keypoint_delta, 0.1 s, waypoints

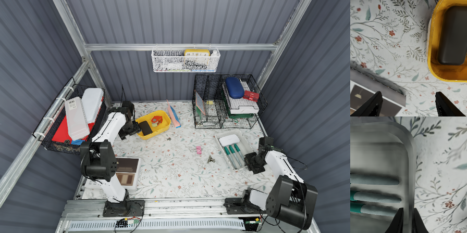R 407 840 317, -6 99 14, 26 15 -95, 11. L -257 765 478, -8 99 15, 85 -1 52, 73. Camera 895, 0 78 63, 100 0 0

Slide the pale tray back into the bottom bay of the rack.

R516490514517499502504497521 L500500500496500497503500502
